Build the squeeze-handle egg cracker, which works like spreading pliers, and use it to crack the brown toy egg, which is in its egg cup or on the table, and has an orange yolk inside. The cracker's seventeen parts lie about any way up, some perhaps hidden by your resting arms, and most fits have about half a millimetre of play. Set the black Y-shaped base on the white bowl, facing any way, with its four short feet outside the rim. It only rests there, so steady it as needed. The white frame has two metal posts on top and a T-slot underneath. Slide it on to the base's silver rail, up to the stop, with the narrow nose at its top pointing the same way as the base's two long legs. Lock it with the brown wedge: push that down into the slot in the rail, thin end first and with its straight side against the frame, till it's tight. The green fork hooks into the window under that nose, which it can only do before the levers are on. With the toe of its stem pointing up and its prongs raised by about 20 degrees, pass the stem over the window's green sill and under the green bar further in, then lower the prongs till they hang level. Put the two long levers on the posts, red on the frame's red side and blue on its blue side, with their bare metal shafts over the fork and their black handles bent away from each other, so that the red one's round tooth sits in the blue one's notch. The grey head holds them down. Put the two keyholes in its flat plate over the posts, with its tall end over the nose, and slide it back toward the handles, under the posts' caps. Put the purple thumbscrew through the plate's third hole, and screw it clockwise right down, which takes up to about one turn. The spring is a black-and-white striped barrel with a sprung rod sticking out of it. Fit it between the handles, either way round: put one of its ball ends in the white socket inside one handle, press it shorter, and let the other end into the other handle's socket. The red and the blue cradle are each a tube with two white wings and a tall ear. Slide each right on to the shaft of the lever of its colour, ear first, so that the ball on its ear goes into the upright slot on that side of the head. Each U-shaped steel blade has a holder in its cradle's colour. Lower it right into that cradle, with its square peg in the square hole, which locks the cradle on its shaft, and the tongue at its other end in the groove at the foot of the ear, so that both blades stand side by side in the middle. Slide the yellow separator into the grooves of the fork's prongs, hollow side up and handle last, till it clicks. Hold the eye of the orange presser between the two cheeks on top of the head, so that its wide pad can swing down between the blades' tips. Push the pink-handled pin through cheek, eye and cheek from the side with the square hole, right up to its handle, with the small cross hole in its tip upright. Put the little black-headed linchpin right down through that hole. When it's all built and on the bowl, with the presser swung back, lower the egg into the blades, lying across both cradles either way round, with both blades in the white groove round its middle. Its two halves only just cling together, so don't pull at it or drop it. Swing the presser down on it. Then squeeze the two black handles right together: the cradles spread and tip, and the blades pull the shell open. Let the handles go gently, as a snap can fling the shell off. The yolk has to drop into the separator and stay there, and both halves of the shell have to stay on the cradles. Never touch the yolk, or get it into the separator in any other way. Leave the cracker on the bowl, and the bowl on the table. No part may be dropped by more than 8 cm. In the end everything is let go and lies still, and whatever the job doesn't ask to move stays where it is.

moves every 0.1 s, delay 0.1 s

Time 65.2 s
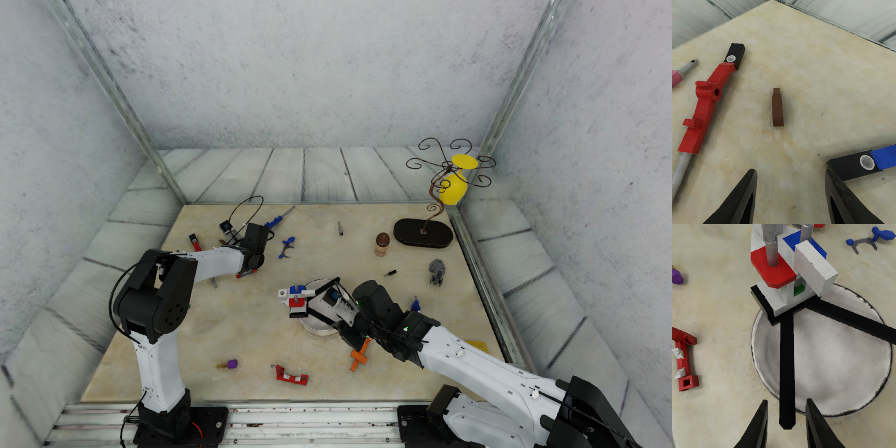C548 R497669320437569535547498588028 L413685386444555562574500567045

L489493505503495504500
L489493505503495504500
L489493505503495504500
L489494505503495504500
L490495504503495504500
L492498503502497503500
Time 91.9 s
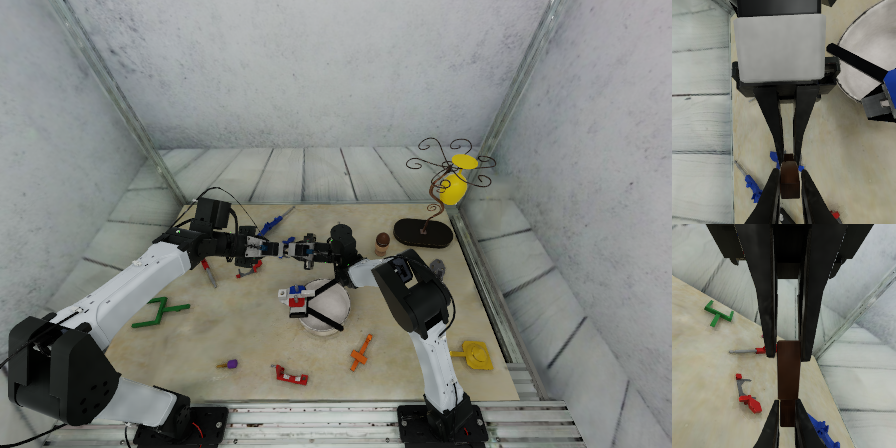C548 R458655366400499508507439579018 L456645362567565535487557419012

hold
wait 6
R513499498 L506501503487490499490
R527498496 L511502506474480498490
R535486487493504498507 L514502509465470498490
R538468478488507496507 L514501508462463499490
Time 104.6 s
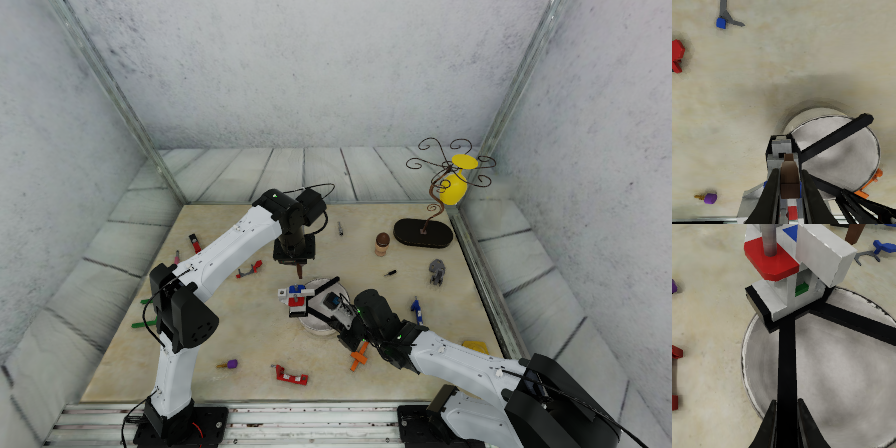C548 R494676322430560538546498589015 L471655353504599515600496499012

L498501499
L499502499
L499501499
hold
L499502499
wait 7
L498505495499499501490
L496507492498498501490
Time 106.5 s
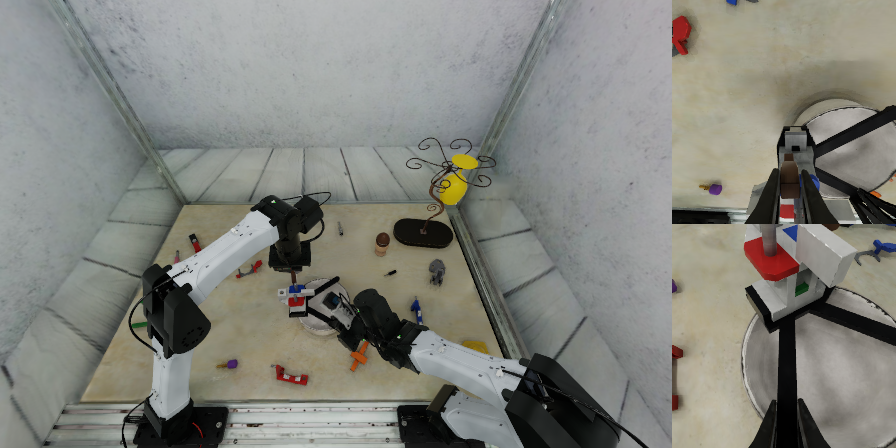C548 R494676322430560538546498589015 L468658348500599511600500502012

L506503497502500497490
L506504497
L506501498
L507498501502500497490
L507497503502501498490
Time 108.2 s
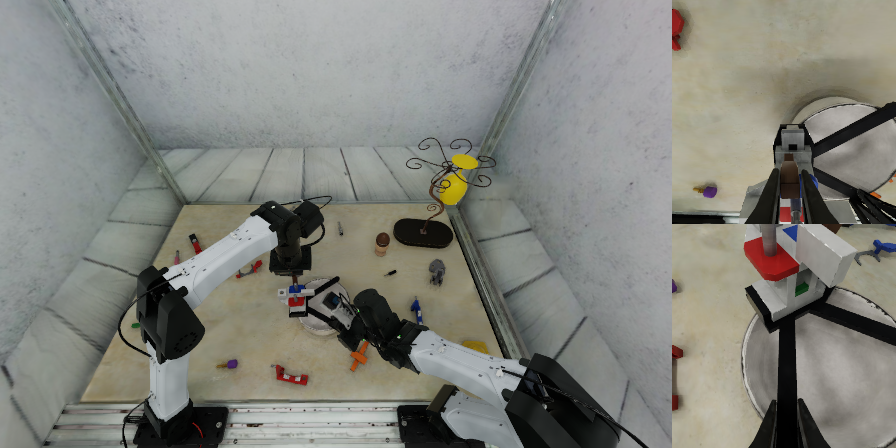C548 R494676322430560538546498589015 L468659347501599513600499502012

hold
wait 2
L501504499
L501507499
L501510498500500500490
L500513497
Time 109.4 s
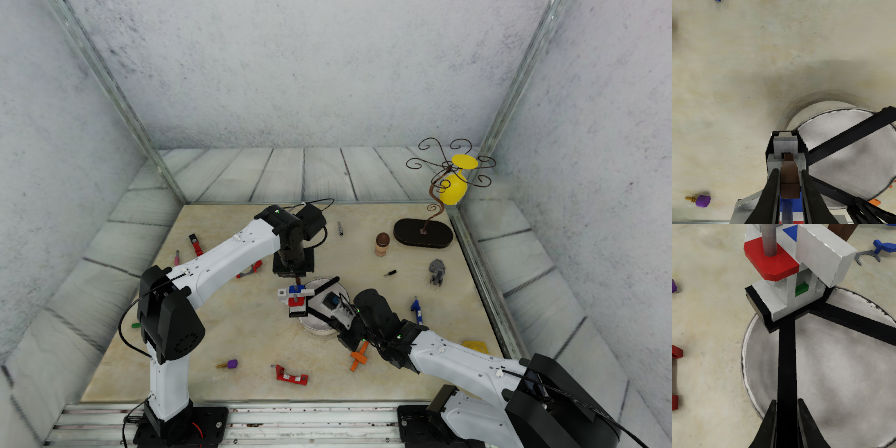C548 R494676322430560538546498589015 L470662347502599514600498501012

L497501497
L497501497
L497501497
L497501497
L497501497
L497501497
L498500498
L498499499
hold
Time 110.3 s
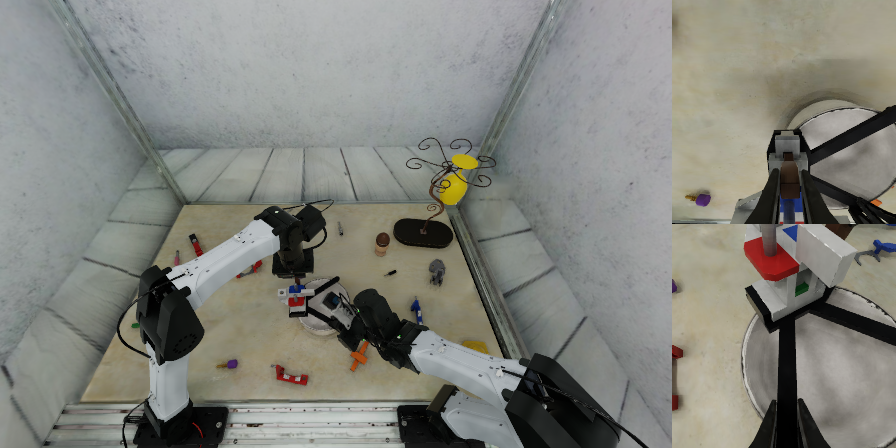C548 R494676322430560538546498589015 L470662347502599513600498502012

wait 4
L499501500
L500503500
L500505500
L500506500
L500507500
L501507501
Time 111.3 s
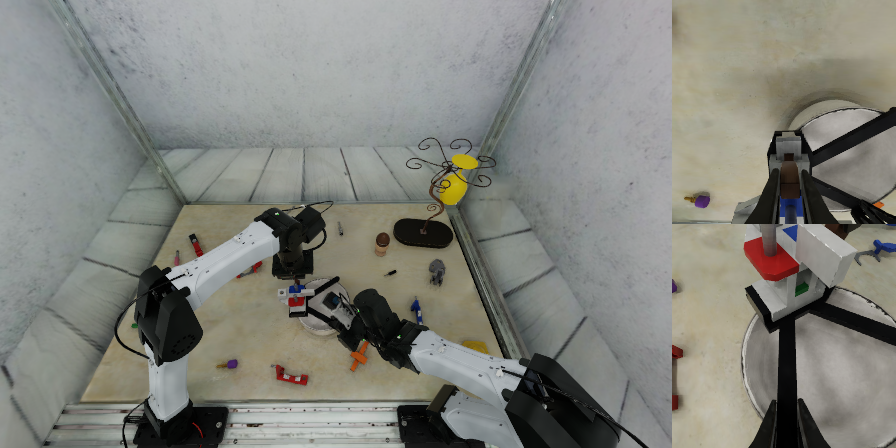C548 R494676322430560538546498589015 L469664347502599514600498502012

L501504501
L501502501
hold
hold
L500504500
L500507500
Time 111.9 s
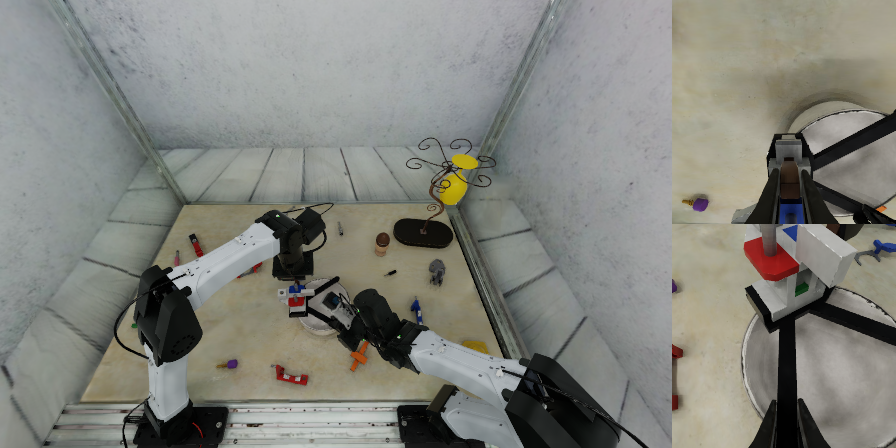C548 R494676322430560538546497589015 L469665347502599514600498502012

L499510499499500501490
L499512498497500502490
L498516496496500503490
L497519495495500504490
L497521495494500504490
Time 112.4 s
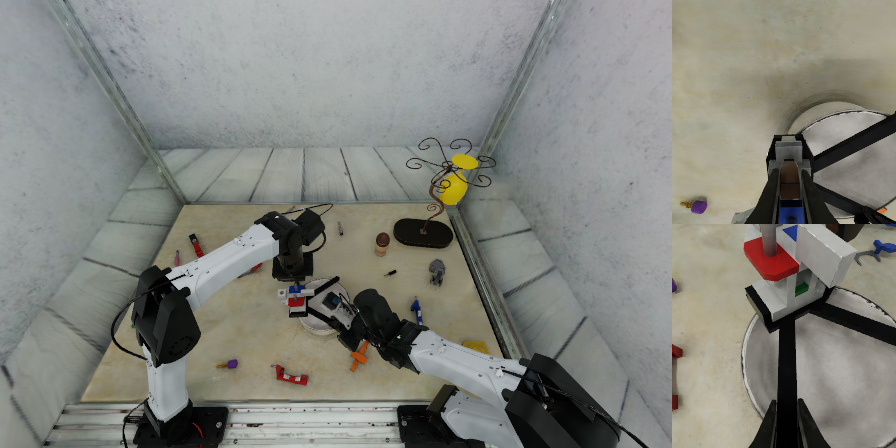C548 R494676322430560538546497589015 L469666346502599514600498502012

L496523494494500505490
L496523494494500505490
L496523494494500505490
L496522494494500505490
L496522494494500505490
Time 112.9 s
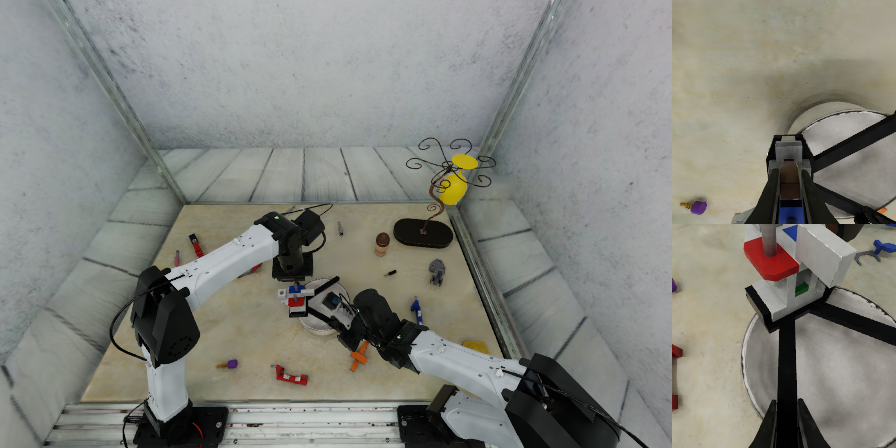C548 R494676322430560538546497589015 L469666346502599515600497502012

L497519496495500504490
L498515497496500503490
L499512498497500502490
L499510499497500502490
L500508499
L500507499498500501490
L500507500
L501507500
L500507499
L500507499
L500507499
L500507499
L500507499
L500507499
L500507500
L500507499498500501514
L500506499498500501511
L500506500498500501509
L500506500
L501505500
L501505500
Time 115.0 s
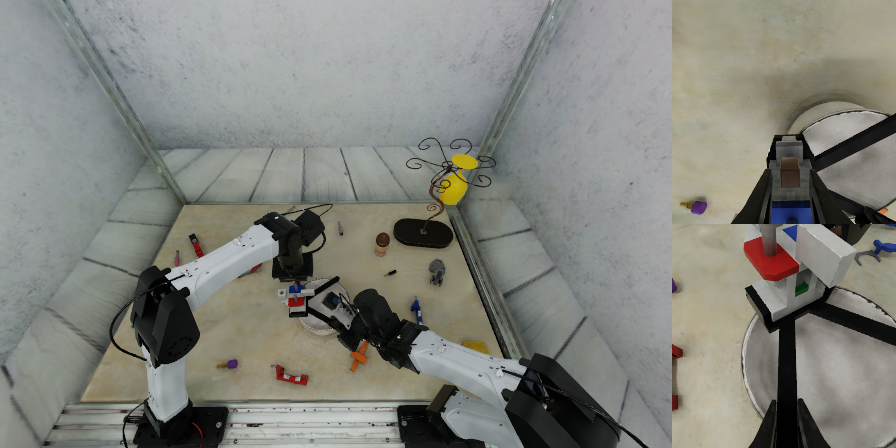C548 R494676322430560538546497589015 L469666346502599514600498502023

L501505500
L501505500
L501506501
L501506501
L501505500
L501505500
L501505500
L501505500
L501505501
L501505500
L501504501
L501503501
L501502501
L501502501
L501502501
L501502501
L501502501
L501502501
L502501501
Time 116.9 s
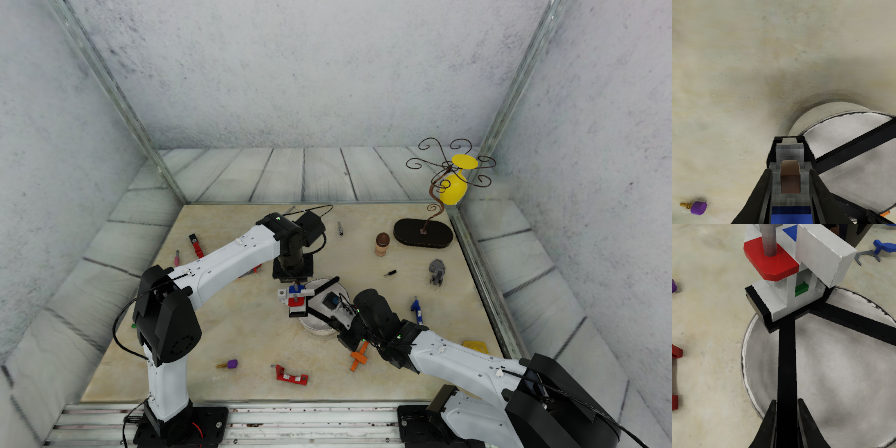C548 R494676322430560538546497589015 L469667346501599513600498502023

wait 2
L501498501
L501498501
L501498501
L502498500
R500501500500500500514 L502498500
R500501500500500500514 L502498501
R500500500500500500512 L501498501
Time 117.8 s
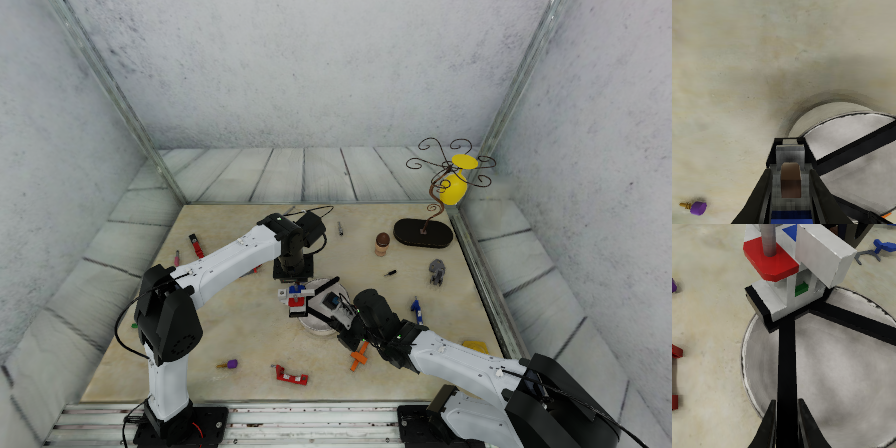C548 R494677322430561538546498589022 L469668346501599513600499502023

L501498501
R499497501 L501498501
R498497501 L501498501
R498497501 L501498501
R498497501 L501498501
R498497501 L502498501
R498497501 L501498501
R498497501
R499497501
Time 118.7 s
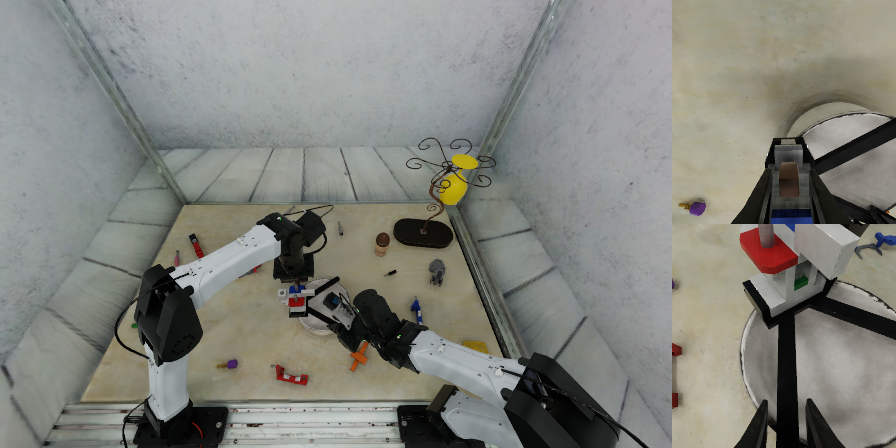C548 R494677322431562538547498588028 L470667346502599513600498502023

R499497501
R499497501
R499497501
R499497501
R499497501
R499497501
R499497501
R499498500
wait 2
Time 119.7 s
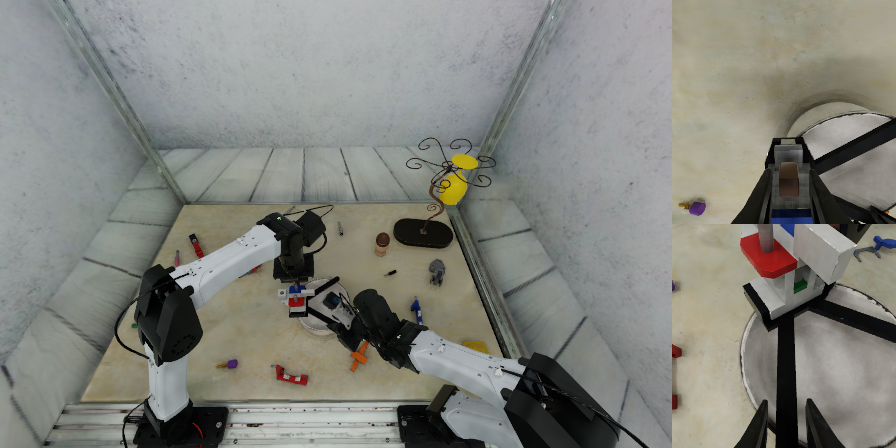C548 R494677322430561538547498588028 L470667346502599513600498502023

R509491495 L500486498
R518483490 L501471496
R526478485 L492463498500498500520
R530482480497499498500 L481466499499495502520
R522498481494498496500 L455481505498485504511
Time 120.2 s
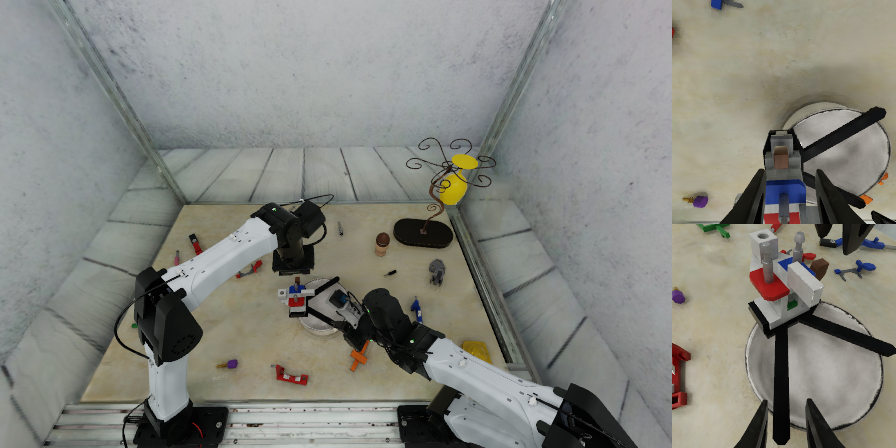C548 R498668321428555543548494588028 L471658348504599516600495502037

R513509484492497495500 L434489513499475505500
R506514489492497495500 L416494518501467505500
R504511492494498497500 L409493516504464506500
R502507494496499498500 L409493509506464506500
R501505495496499499500 L411494507507464506500
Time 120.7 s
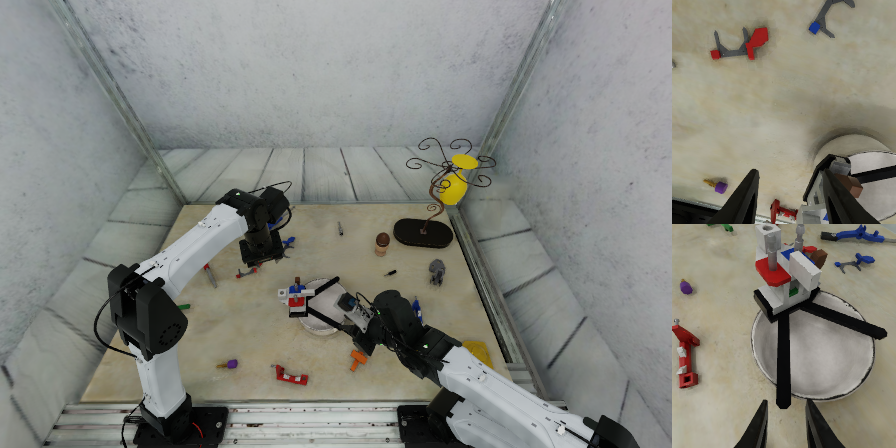C548 R502667318429558541547495588028 L446657354495599513594500535043

R502505496496499499500 L411499501508463506500
R502505496496499499500 L411502497508463507500
R501505495496499499500 L413506488508463508500
R501505496496499499500 L415506484508463508500
R501505496496499498500 L417509476508463509500
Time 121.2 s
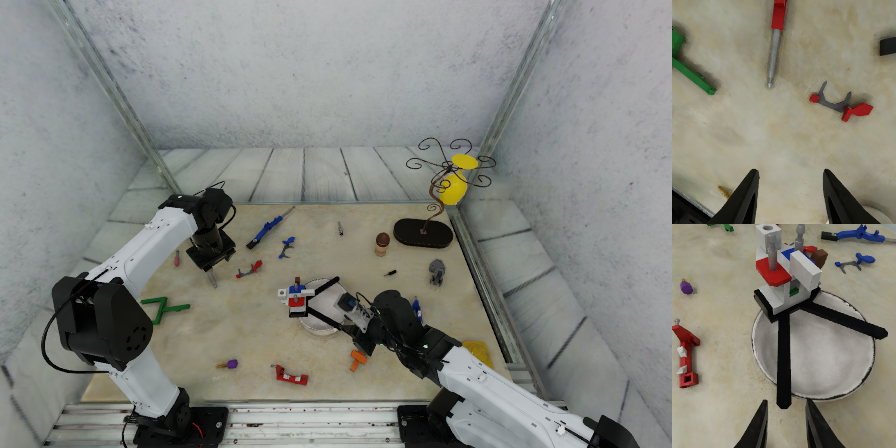C548 R502667318429558541547495588028 L412660353483598511566503575043

R501505496496499499500 L418510471508463509500
R501505496496499499500 L423513462507463510500
R501505496497499499500 L426515458507462510500
R501505496497499499500 L434518454507462511500
R501505496497499499500 L439521452507462512500
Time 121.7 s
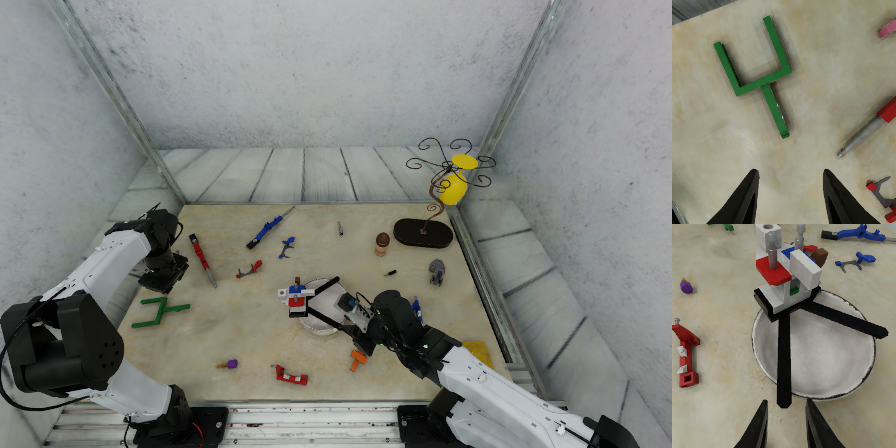C548 R502667318429558540547495588028 L383667339472596503522503598043

R501505496497499499500 L452524462505473510500
R501505496497499499500 L462525473505483509500
R501505496497499499500 L476516488504492507500
R501505496497499499500 L486505496504496507500
R501505496497499499500 L491497501503499506500
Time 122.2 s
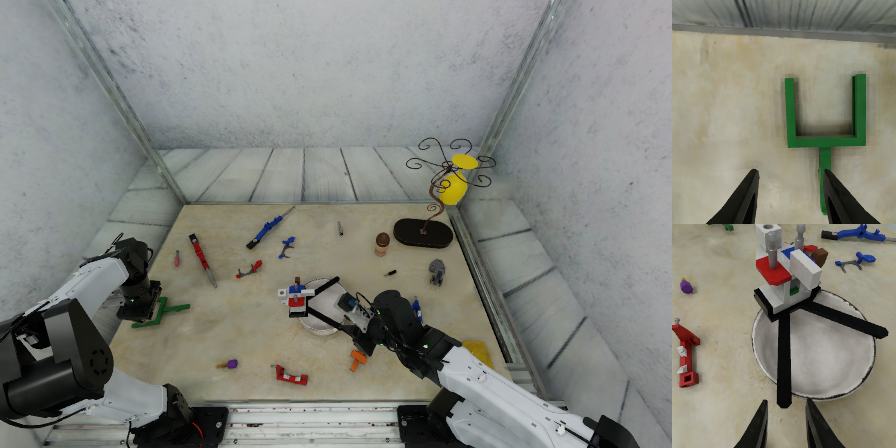C548 R502667318429558540547496588028 L369678327467594496492501600043

R501504497497499499500 L493496498502499505500
R501503498 L495497495500499504500
R501502499 L496497494499499504500
L496497493499499504500
L496497493499499504500
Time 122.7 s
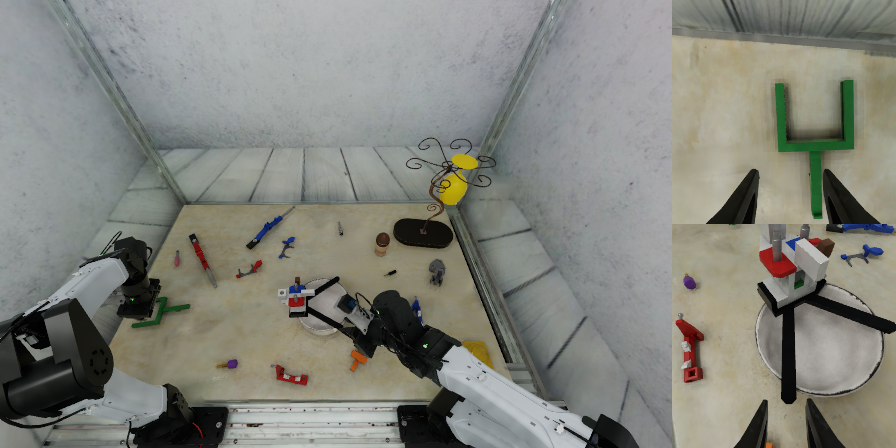C548 R502669317429560538546498589028 L368678328465594499492498600043

L496497493499499504500
L496497493499499504500
L496497493499499504500
L497497493499499503500
L498498495
L499499497
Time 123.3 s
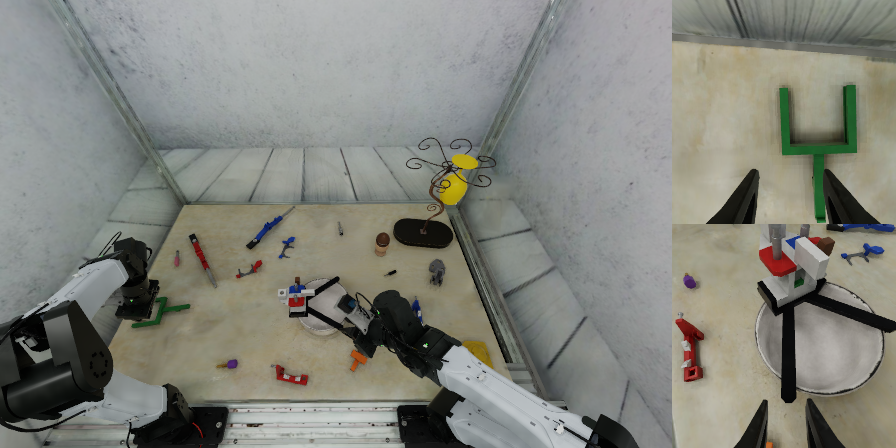C548 R502669317430560538546498589028 L367678327463593498492499600043

L500500497
L500500498
L500500498
L500500498
L500500498
L500500498
L500500498
L500501498
L500501498
L500500498
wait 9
L495514500
L491524500
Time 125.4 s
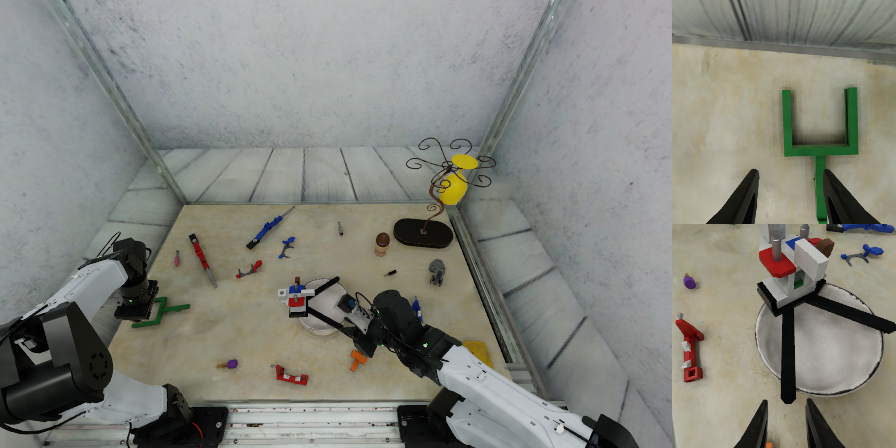C548 R502668317430560538546498589028 L367678326462592498491499600043

L489529501
L488529505500502499500
L489526508500503499500
L491523508501503499500
L493520508501503499500
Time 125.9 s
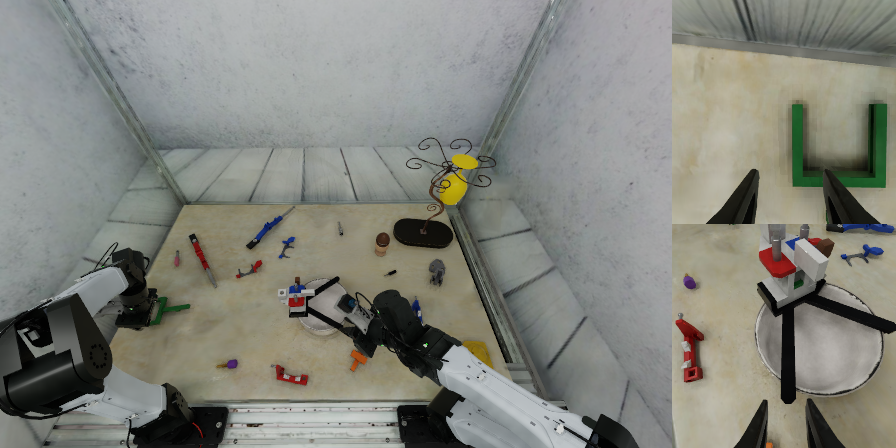C548 R502668317430560538546498589028 L363686324462592496489500599043

L496517507501503499500
L497516507500503499500
L497516506500503499500
L497517505500503498500
L497517503500503498500
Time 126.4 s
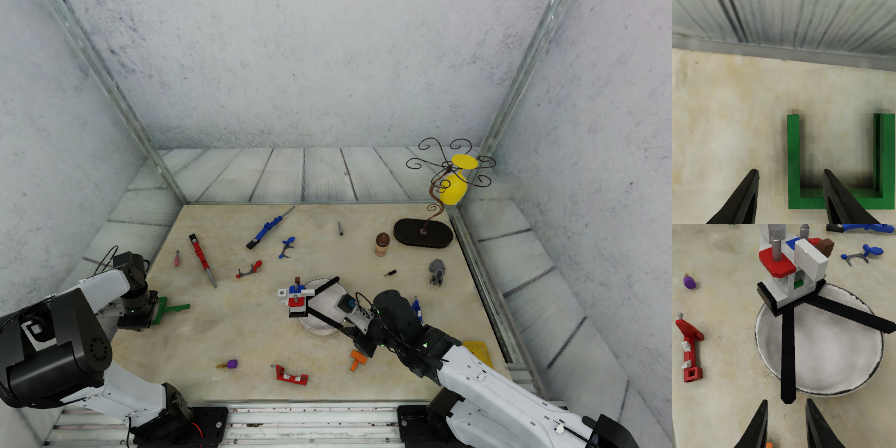C548 R502668317430560538546498589028 L361690325462592496489499599043

L498516504500503498500
L499513505500503498500
L500510505500503498500
L501509505500503498500
L502509504499502498500
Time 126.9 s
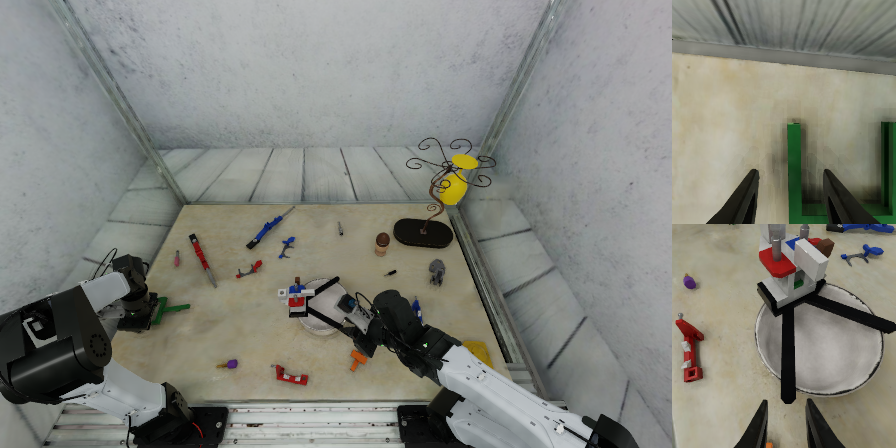C548 R502668317430560538546498589028 L360692325461592497490499599043

L502509504499502498500
L502509503499502497500
L502508503499502498500
L502508504499502498500
L502508504499502498500
L502508504499502498500
L502508504499502498500
L502508504500502498500
L502506504
L501503504
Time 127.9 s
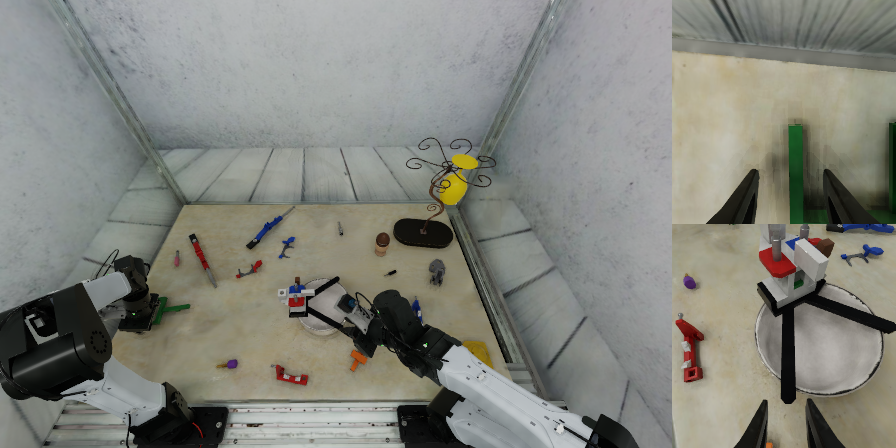C548 R502668317429560538546498589028 L360693325462592496490501599043

L502502504
L502502503
L503502503
L503502503
L503502503
L502502502
L502502503
L502502502
L502502502
L502502502
L503502502
L502502502
L502502502
L502502501
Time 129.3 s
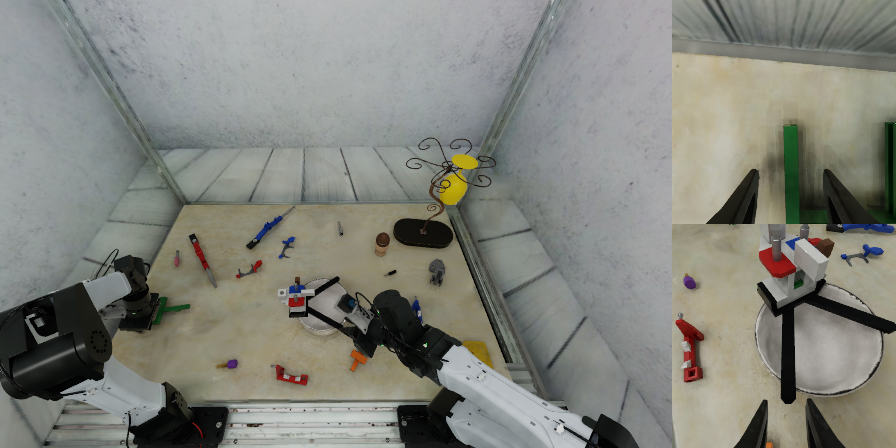C548 R502668317429560538546498589028 L360693325462592497491500600043

L502502501
L502502501
L502502501
L502502501
L502502500
L501502500
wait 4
L500500500499500500460
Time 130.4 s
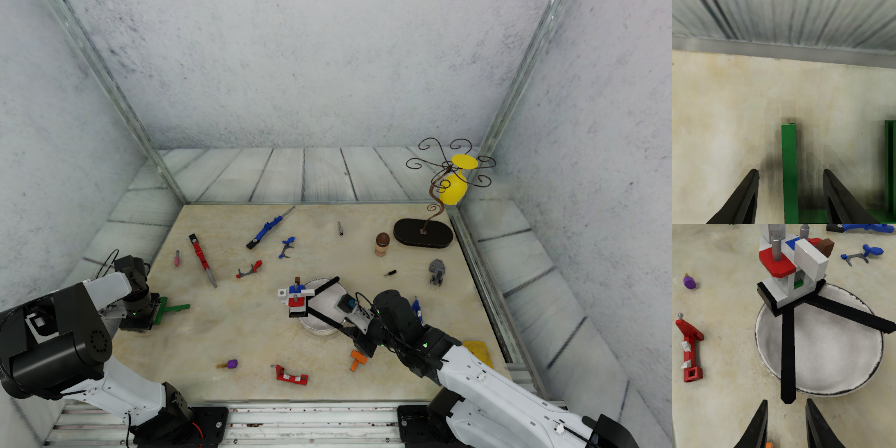C548 R502668317429560538546498589028 L360694326463593497491499600043

L500500500499500500460
L500500500500500500480
L499499500500500500492
L499499500500500500492
L500499500500500500492
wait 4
R500495493509492490500 L500484500
R501491487518483480500 L500469500
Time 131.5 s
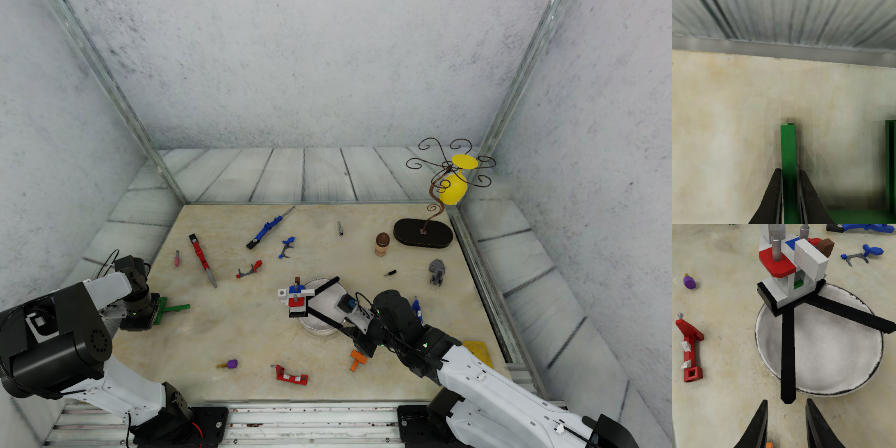C548 R502668317430560538545497589028 L360694326463593497491500600009

R504486482525476472500 L506457510499508500492
R510486479528473467500 L512448521500516500492
R514497486521482473500 L526449536500531500492
R515506492512490481500 L538454544498542499492
R515512498505497487500 L548456549498549499492
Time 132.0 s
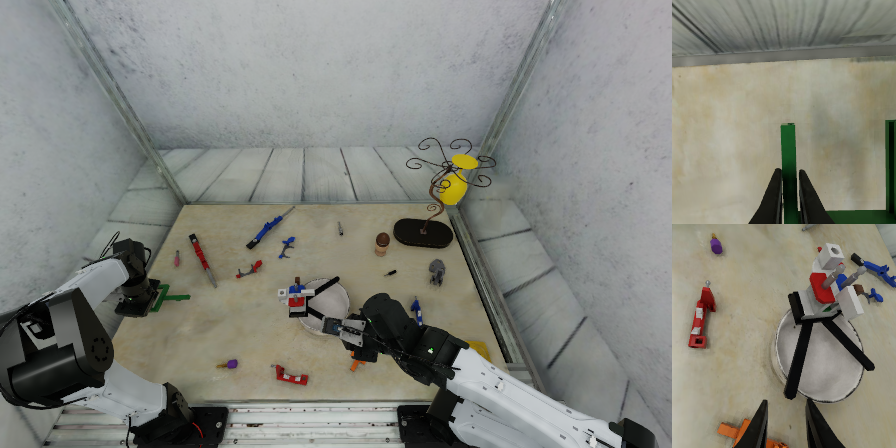C548 R500661310435567536515465592028 L364681333463593503510501599009

R510509499502499492500 L551455551499551500492
R507505500502500495500 L556454551501552501492
R505504500501500497500 L559455550502553502492
R504503501501501497500 L564456548504552502492
R504503500 L567458546505552503492
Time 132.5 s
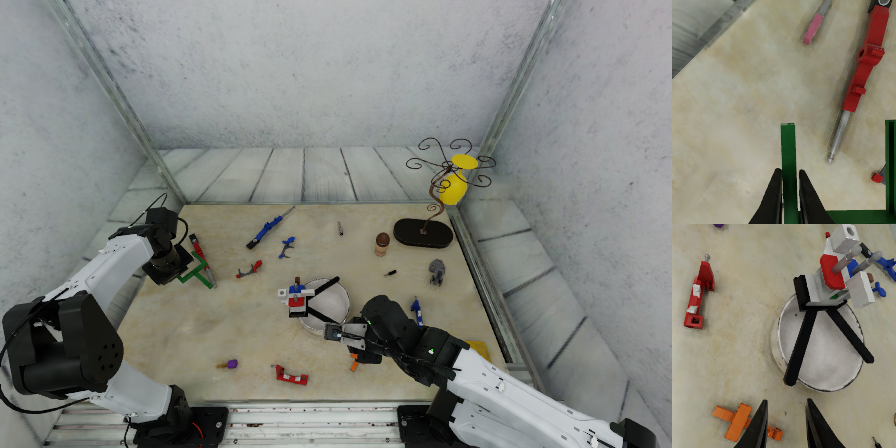C548 R503663310439571537510461592028 L385666353473593525570502572009

R504503500 L572461542506551503492
R504502500 L575464539506550503492
R503502500 L578465534508548502492
R503502500 L580465531509547502492
R503502500 L583466525511546501492
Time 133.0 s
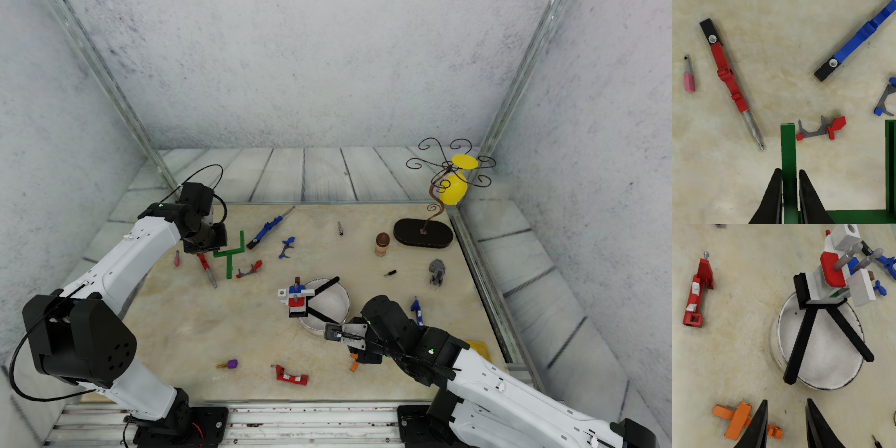C548 R503663310440571537510461592028 L413653368493590543599501515009

R503502500 L586467522512546500492
R503502500 L589469516513545498492
R503502500 L591469513514544497492
R503502500 L593471508514543495492
R503502500 L595472504515543494492
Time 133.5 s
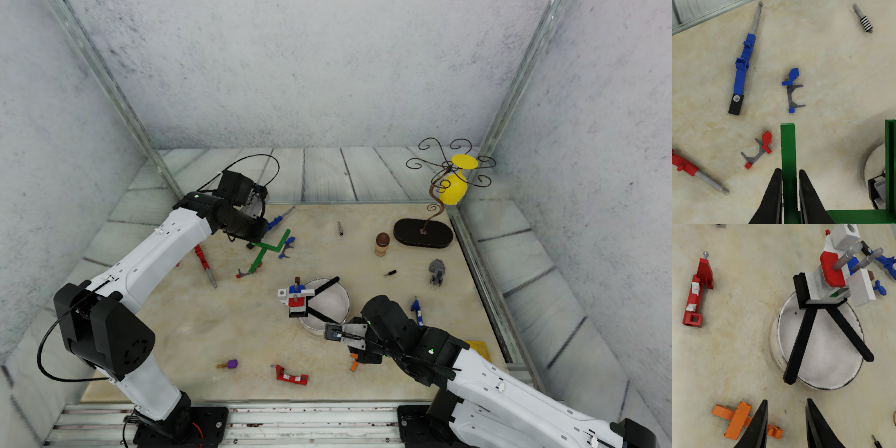C548 R503664310440571537510461592028 L445646373519586547591503458009

R502502500 L596476497514542492492
L596479491514541491492
L595482484512540490492
L594484479512540488492
L592489473510539487492
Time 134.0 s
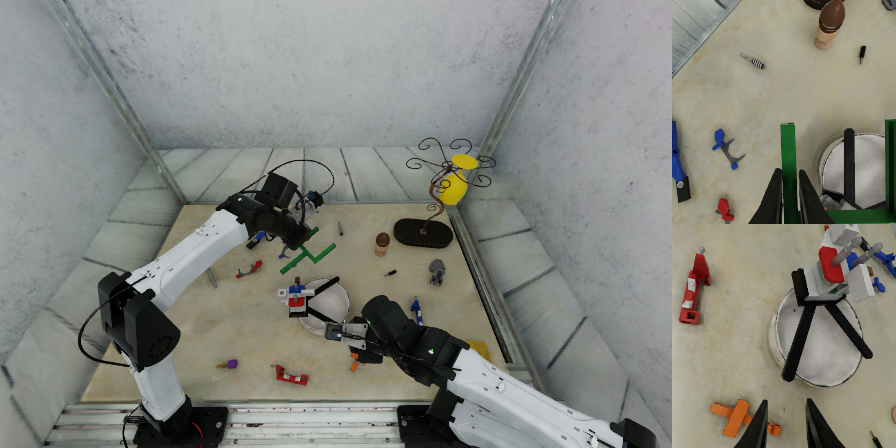C548 R504664310441572538511461591028 L480645369547580537558504418009

L590493467508538486492
L584497462505537485492
L579500458503536484492
L555501465502528485492
L534500473502521486492
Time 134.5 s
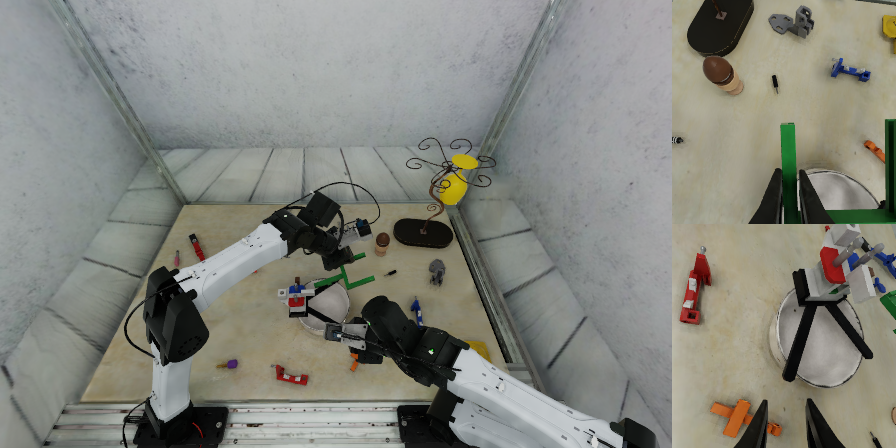C548 R503664310441572538510460591028 L510652355565575511516500401009

L518493485503513488492
L511487494503508490492
L510477500505505490492
L510475501505503491492
L508476501504503492492
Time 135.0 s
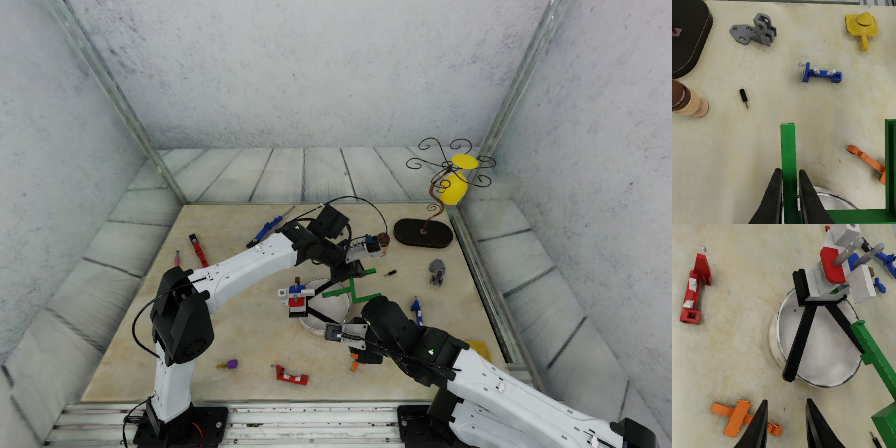C548 R503664310441572538510460591028 L515657349569572501503498400009

L507477500504502492492
L507477500504503492492
L507478500503502492491
L507478500503502493491
L507478500503502493491
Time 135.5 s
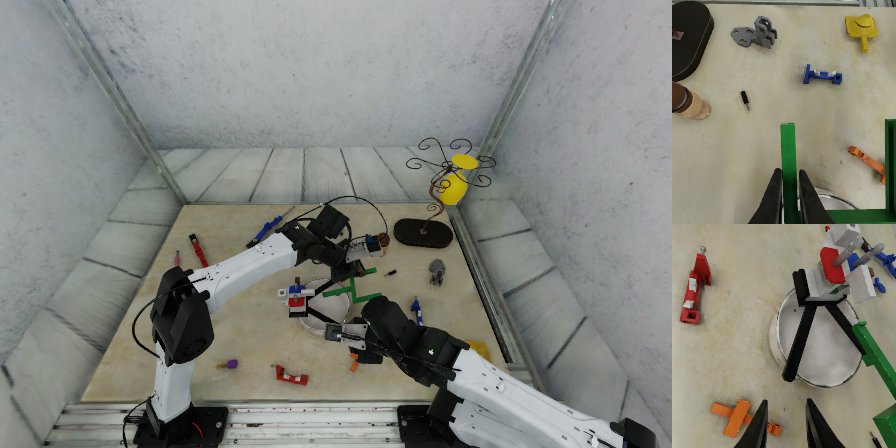C548 R503664310441572538510460591028 L515657349570572501503498400009

L507478500503502493491
L507478500503502493491
L507478500503502493491
L506478500503502493491
L505480501503502494491
L504482501503501495491
L502483501503500496491
L502484501503500496491
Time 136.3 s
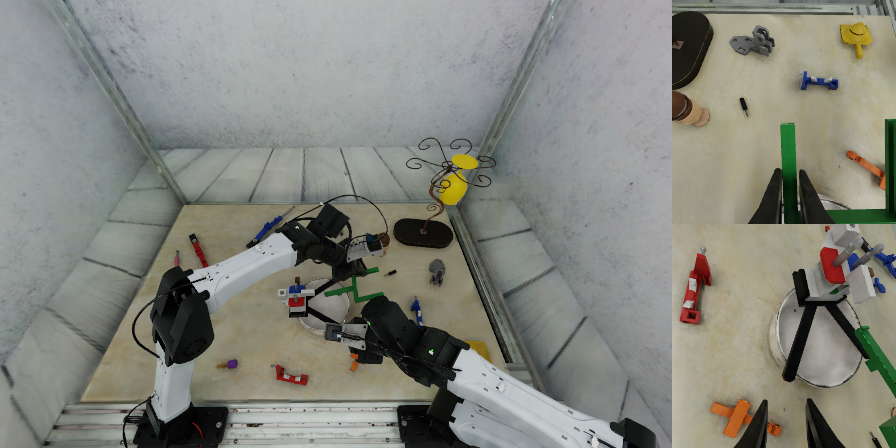C548 R503664310441572538510460591028 L517656349572570500501498400009

L501485501503500497491
L501485501502500497491
L501486500502500497491
L501487500502500497491
L501487500502500497491
L500487500502500497491
L500487500502500498491
L497489500502500498491
L494490500502500498491
L492492500502500498491
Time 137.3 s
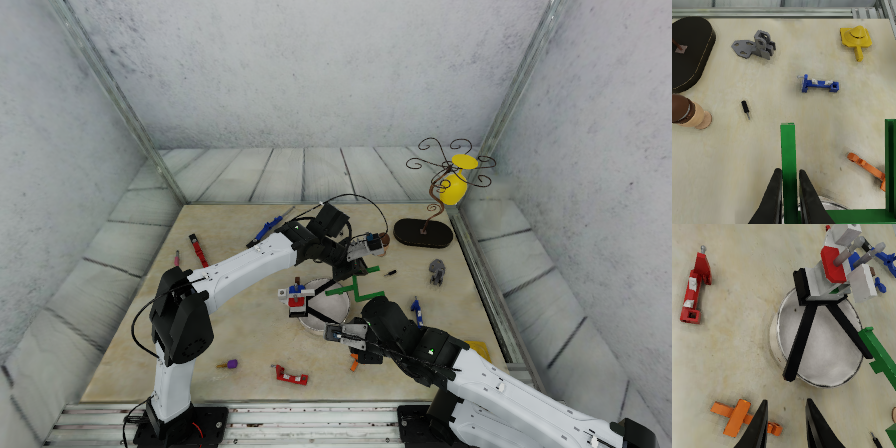C548 R504664310441572538510460591028 L517655349573569500501499400009

L489495500
L488498500
L490499501
L493497501
L496495501
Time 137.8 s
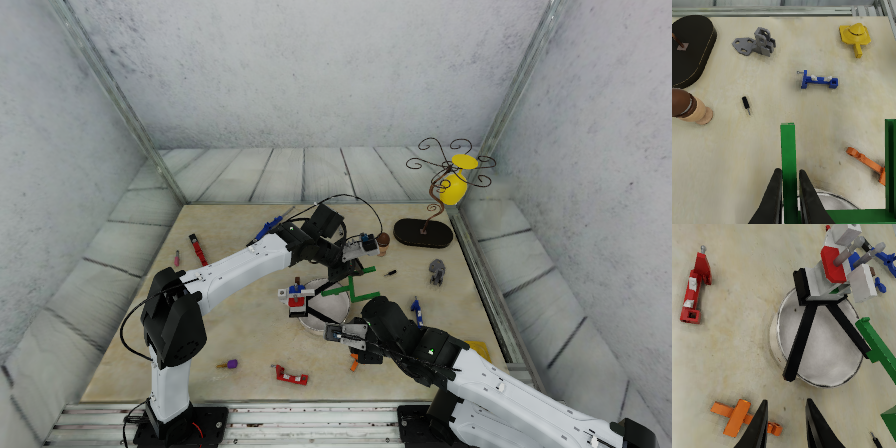C548 R504664310441572538510460591028 L514655349573568501501500400009

L497494500
L496495500
L496495500
L497495500
L498497501
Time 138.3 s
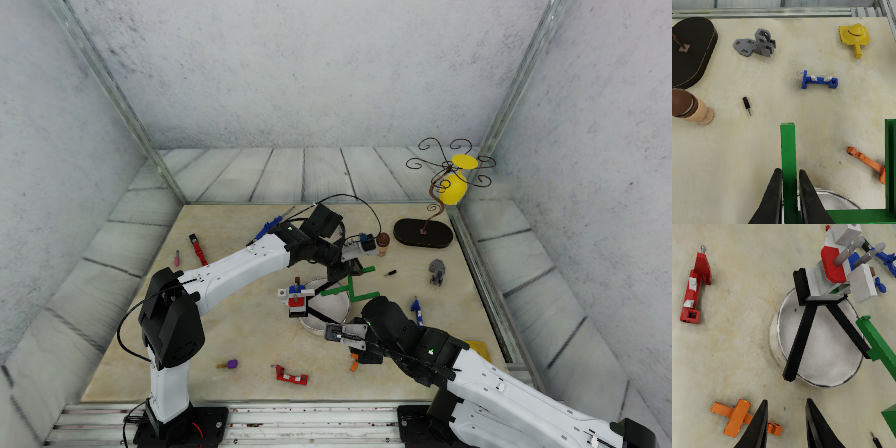C548 R504664310441572538510460591028 L514654349573568501501500400009

L498498501
L498498501
L498498501
L498498501
L498498501
L498498501
L498498501
L498498500
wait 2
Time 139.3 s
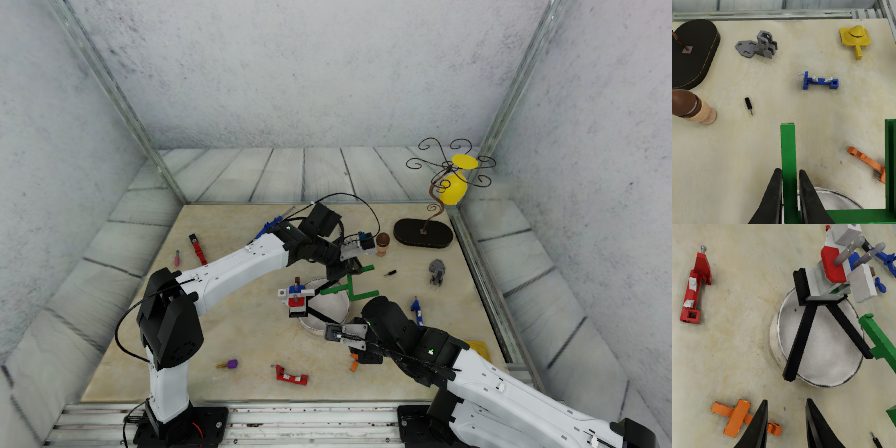C548 R504664310441572538510460591028 L513653349574567501501501400009

hold
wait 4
L495503499501499500491
L490505499
L487506500
L490502502
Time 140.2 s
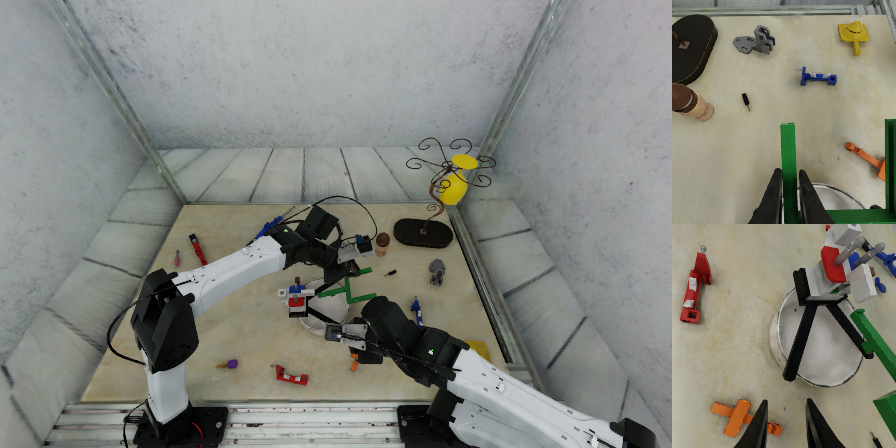C548 R504664310441572538510460591028 L511655348573568501502500400009

L492501503
L493502501
L493503500500500501491
L493503500
L494503499
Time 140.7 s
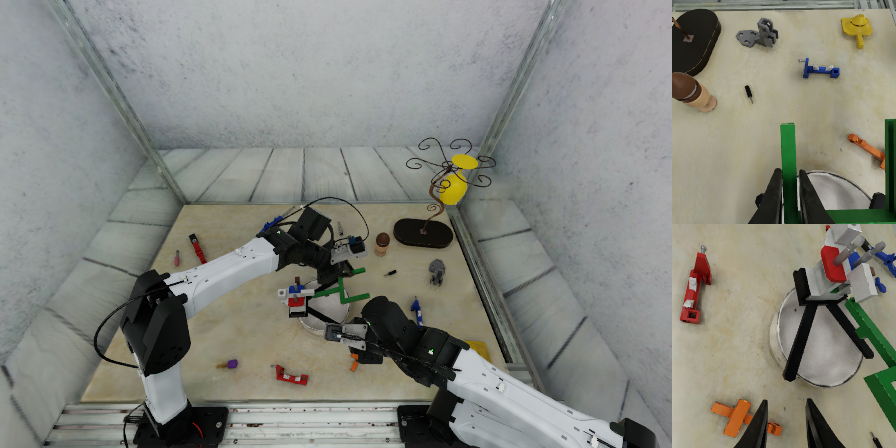C548 R504664310441572538510460591028 L507656349574568503502501400009

L495503499
L498501500
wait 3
L497501499
L495502499500501499491
L492503498
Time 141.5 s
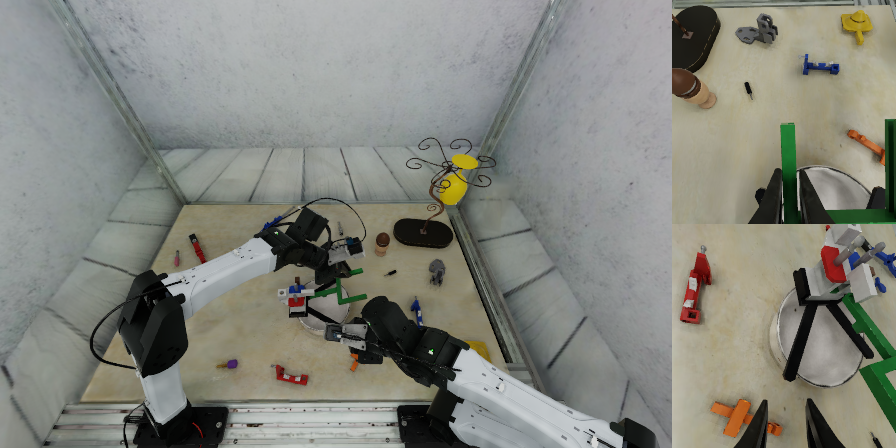C548 R504664310441572538510460591028 L506657348573568502502501400009

L491503499501501498491
L495501499
hold
hold
hold
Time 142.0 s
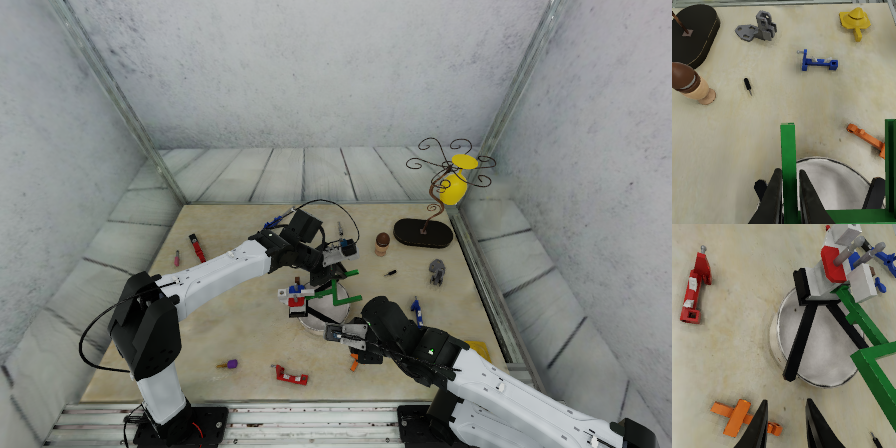C548 R504664310441572538510460591028 L503657348574567502502502400009

hold
hold
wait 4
L499500499
L497500499
L495501500
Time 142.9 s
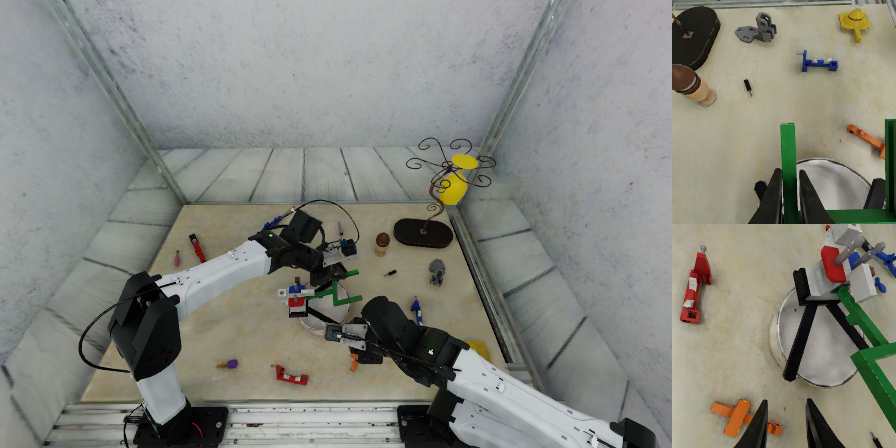C548 R504664310441572538510460591028 L503657348574567502501502400009

L494502500
L492503501
L491504501
L494503501
L497502500
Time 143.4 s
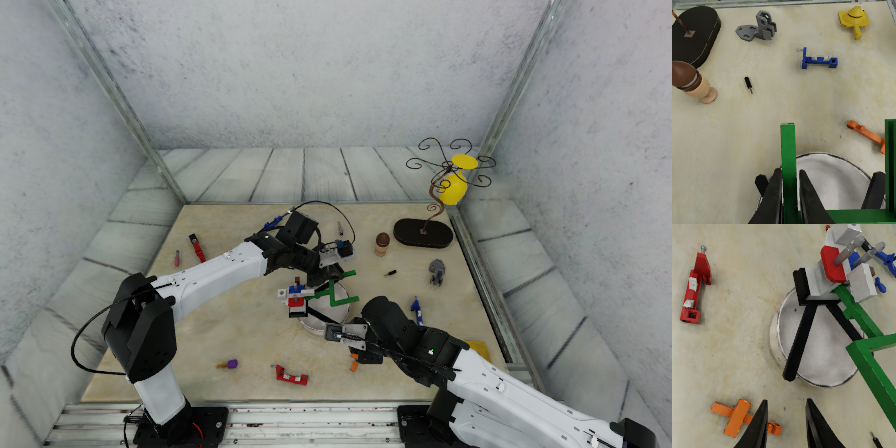C548 R504664310441572538510460591028 L501658348575566503501503400009

L499502499
L498502500
L498502500
L499501500
L499501500
L499501500
L498501500
L499502500
L499502500
L499501500
L498502500
L498502500
L499501500
hold
L498501500
L499502500
L499502500
hold
L499501500
L498502500
L499501500
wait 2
L495503500
L493505499
L491506499
L491505499
L492504498
